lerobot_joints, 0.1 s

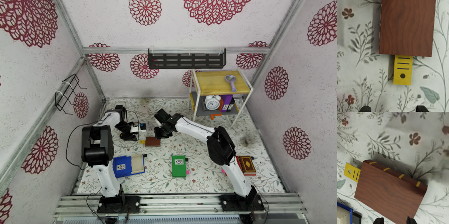R joints 47 133 113 -46 -12 33, 351 119 72, 13 42 -90, 31 -88 -37, 26. L joints 3 112 78 -57 23 90, 360 261 65, 4 -39 -92, -100 -5 -2, 42. Camera -122 64 880, 64 -1 -77, -2 -100 0
{"right_j1.pos": 47.0, "right_j2.pos": 133.2, "right_j3.pos": 112.8, "right_j4.pos": -46.0, "right_j5.pos": -12.1, "right_j6.pos": 33.0, "right_grip.pos": 28, "left_j1.pos": 3.5, "left_j2.pos": 111.7, "left_j3.pos": 78.4, "left_j4.pos": -56.7, "left_j5.pos": 23.1, "left_j6.pos": 90.1, "left_grip.pos": 46}

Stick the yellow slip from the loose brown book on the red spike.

{"right_j1.pos": 46.8, "right_j2.pos": 133.7, "right_j3.pos": 110.8, "right_j4.pos": -43.2, "right_j5.pos": -12.8, "right_j6.pos": 32.9, "right_grip.pos": 27, "left_j1.pos": 2.7, "left_j2.pos": 113.5, "left_j3.pos": 75.9, "left_j4.pos": -54.6, "left_j5.pos": 24.9, "left_j6.pos": 92.1, "left_grip.pos": 46}
